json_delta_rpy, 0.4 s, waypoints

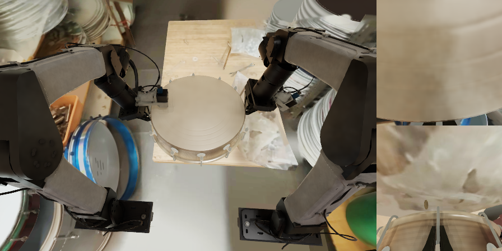R 321 -155 83, -13 23 -96, -99 -8 11, 7. L 286 165 81, -7 -36 -93, -99 -7 11, 7. Camera 5 -1 603, 44 6 -90, 6 -100 -3

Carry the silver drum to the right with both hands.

{"right": {"position": {"x": 10.9, "y": -56.1, "z": 28.1}, "rotation": {"roll": 1.5, "pitch": -6.0, "yaw": 2.4}, "grip": 0.00}, "left": {"position": {"x": 21.6, "y": -56.9, "z": 28.2}, "rotation": {"roll": -0.6, "pitch": -5.0, "yaw": 2.6}, "grip": 0.00}}
